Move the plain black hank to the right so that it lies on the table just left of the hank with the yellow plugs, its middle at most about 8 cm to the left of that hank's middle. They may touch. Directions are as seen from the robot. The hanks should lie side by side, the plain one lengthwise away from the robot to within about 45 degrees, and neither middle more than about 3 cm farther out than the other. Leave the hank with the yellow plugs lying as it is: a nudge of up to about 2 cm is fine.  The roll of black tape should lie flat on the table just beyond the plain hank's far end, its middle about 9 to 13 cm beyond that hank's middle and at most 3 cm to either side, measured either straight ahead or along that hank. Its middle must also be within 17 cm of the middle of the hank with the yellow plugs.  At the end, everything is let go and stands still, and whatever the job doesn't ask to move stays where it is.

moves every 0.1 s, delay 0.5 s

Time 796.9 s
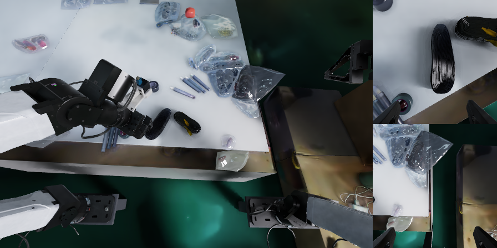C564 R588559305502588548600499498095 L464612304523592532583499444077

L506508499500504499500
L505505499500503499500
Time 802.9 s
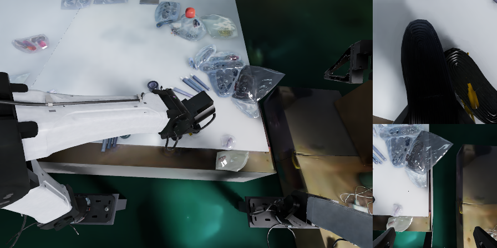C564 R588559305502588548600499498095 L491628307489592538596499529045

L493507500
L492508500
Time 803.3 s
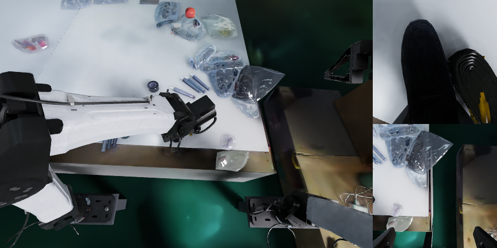C564 R588559305502588548600499498095 L490631307487592537593499536045

L493501500
L493500500
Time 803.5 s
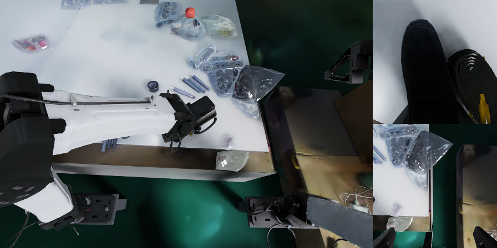C564 R588559305502588548600499498095 L490632307487592537593499536045

L492500499
L492500499
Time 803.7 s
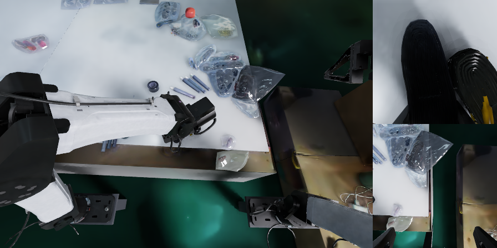C564 R588559305502588548600499498095 L490633307487592537593499536045

L493500500
L495499500
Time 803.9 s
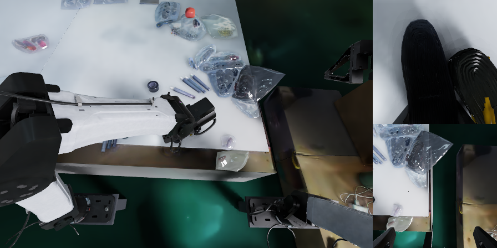C564 R588559305502588548600499498095 L490633307487592537593499536045

L497499500
L497499499
L498499499
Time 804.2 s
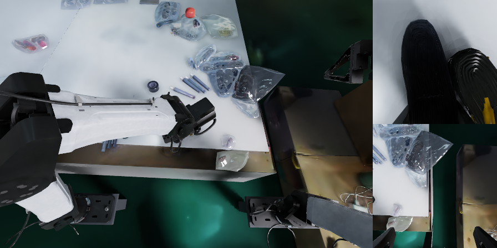C564 R588559305502588548600499498095 L490633307486592537593499537045

L498499499
hold
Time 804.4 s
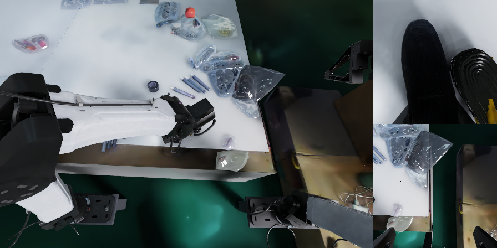C564 R588559305502588548600499498095 L490633307486592537593500537045

L500499500500500500514
L501499500500500500513
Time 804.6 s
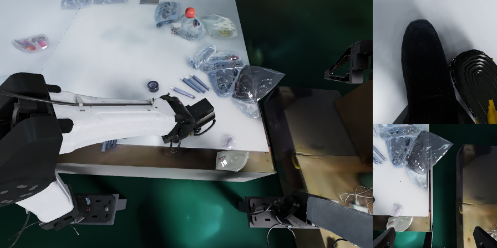C564 R588559305502588548600499498095 L489633307485591538593500537045

L501499500500500499510
hold
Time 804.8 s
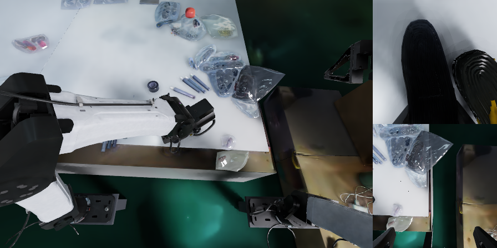C564 R588559305502588548600499498095 L489633307485591537593501537045

hold
L502499499
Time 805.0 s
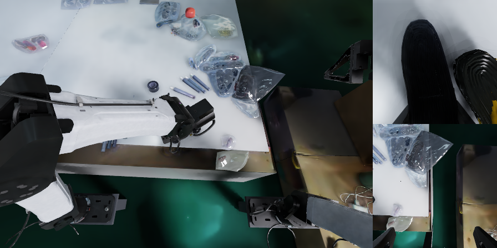C564 R588559305502588548600499498095 L489633307484591537593501537047

hold
hold
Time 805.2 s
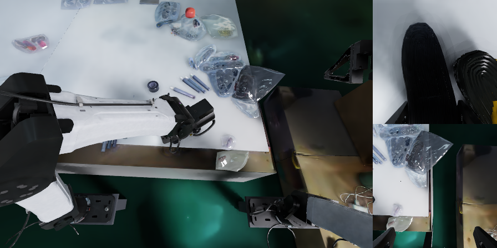C564 R588559305502588548600499498095 L489633307484591538593501537057

L501487500
L501474500
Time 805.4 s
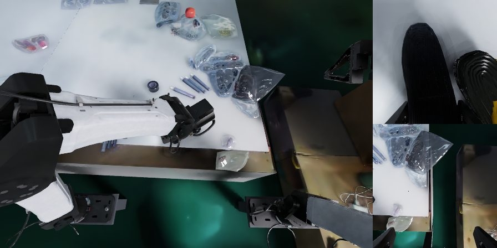C564 R588559305502588548600499498095 L489633307484591538593501537057

L498458510
L496446520
L489456531
L481471536
L480487533496502503500
L483494534496502502506
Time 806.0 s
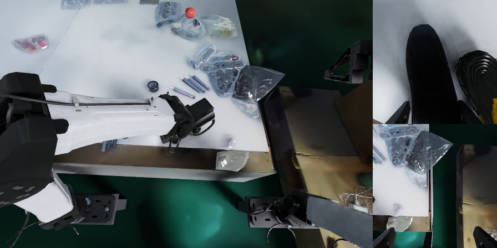C564 R588559305502588548600499498095 L489627309485591538593500537057

L487499537497503501506
L488505537497503502500
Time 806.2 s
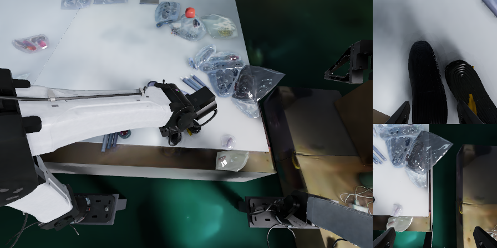C564 R588559305502588548600499498095 L488620313486591540592497539057

L487510538497503502505
L489510540497503501505
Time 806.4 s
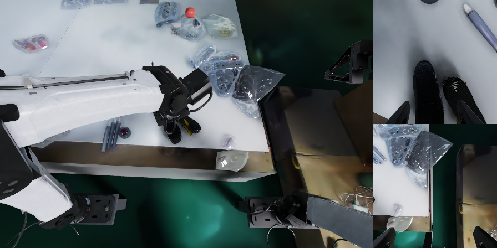C564 R588559305502588548600499498095 L484617319485591539591498540057

L490509540498502500500
L491509539498502499506
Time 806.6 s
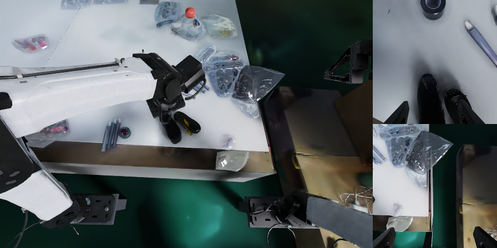C564 R588559305502588548600499498095 L481614325485591539591498541062

L493510535498503499506
L495510531498503499500
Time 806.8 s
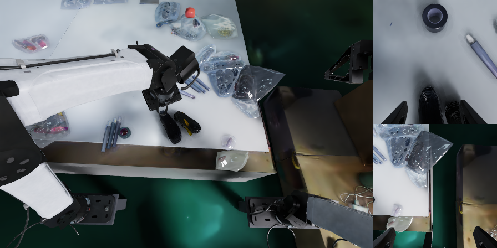C564 R588559305502588548600499498095 L477616332482591538591500542066

L497510527499503499500
L501508519499503499500
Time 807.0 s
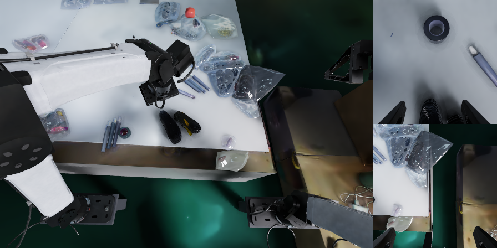C564 R588559305502588548600499498095 L475616337482591537591501542067

L502508516
L502508516
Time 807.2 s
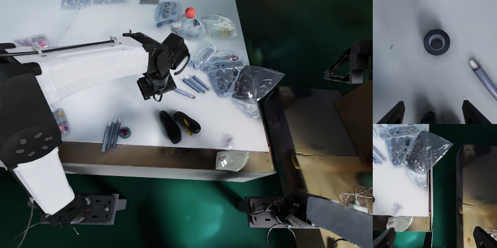C564 R588559305502588548600499498095 L473617342482591536590501543072

L501508516499501499500
L500509515
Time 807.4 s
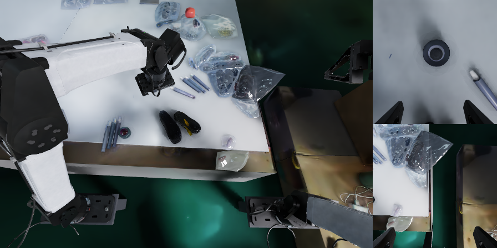C564 R588559305502588548600499498095 L471618346481591536590501543072

L500509514
L500509512
